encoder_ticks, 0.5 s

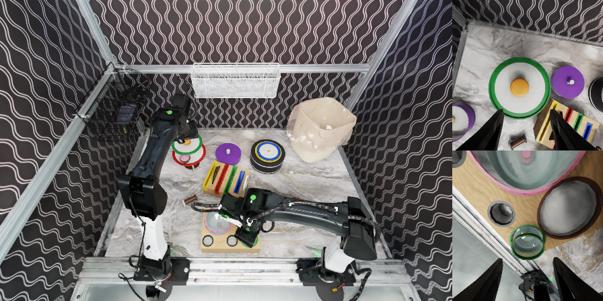R joints 72 98 82 -76 0 11, 99 -19 122, -1 -2 -100, 87 -50 1, 66. L joints -11 111 119 -68 -7 -19, 465 234 247, 52 4 -86, 16 -98 5, 60. Camera -130 56 870, 63 1 -77, 1 -100 -1
2866,3165,2979,1188,2052,2171,66,1928,3312,3406,1279,1968,1827,60

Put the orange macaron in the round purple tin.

2866,3165,2979,1188,2052,2171,67,1936,3319,3379,1296,1948,1843,61
